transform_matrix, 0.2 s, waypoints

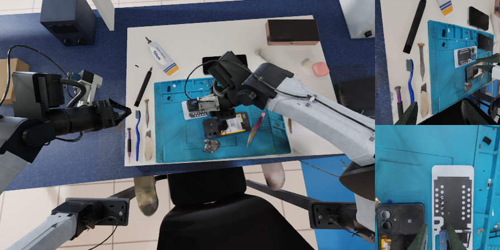R 335 31 50, -1 38 -92, 98 20 7, 25. L 295 294 141, 36 -53 -77, 5 -81 58, 56. Camera 160 100 608, 22 1 -98, 1 -100 -1
right matrix: -0.209 0.978 -0.011 0.335 0.903 0.197 0.383 0.031 0.377 0.070 -0.924 0.050; gripper: 0.025
left matrix: 0.933 0.047 0.356 0.295 0.242 -0.815 -0.527 0.294 0.265 0.578 -0.772 0.141; gripper: 0.056

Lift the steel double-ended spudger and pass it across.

right matrix: -0.209 0.978 -0.010 0.335 0.902 0.197 0.383 0.031 0.377 0.071 -0.924 0.050
left matrix: 0.934 0.005 0.358 0.307 0.228 -0.779 -0.584 0.293 0.276 0.627 -0.729 0.166; gripper: 0.057
